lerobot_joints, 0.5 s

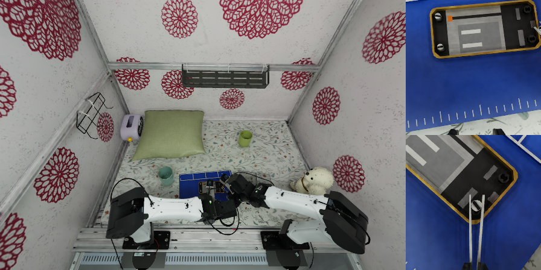R joints 52 77 35 -20 4 7, 193 -79 43, 36 31 -88, 70 -72 4, 6. L joints -79 90 57 -49 -28 -73, 134 33 78, 50 -4 -86, -6 -100 1, 28. Camera -132 71 868, 66 -1 -75, 0 -100 2
{"right_j1.pos": 52.3, "right_j2.pos": 76.9, "right_j3.pos": 35.3, "right_j4.pos": -20.3, "right_j5.pos": 4.4, "right_j6.pos": 6.7, "right_grip.pos": 7, "left_j1.pos": -78.5, "left_j2.pos": 90.4, "left_j3.pos": 57.5, "left_j4.pos": -48.6, "left_j5.pos": -28.1, "left_j6.pos": -73.2, "left_grip.pos": 30}

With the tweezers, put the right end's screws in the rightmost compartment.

{"right_j1.pos": 52.6, "right_j2.pos": 82.1, "right_j3.pos": 42.7, "right_j4.pos": -23.9, "right_j5.pos": 12.8, "right_j6.pos": 21.4, "right_grip.pos": 3, "left_j1.pos": -78.5, "left_j2.pos": 90.4, "left_j3.pos": 57.5, "left_j4.pos": -48.6, "left_j5.pos": -28.1, "left_j6.pos": -73.2, "left_grip.pos": 30}
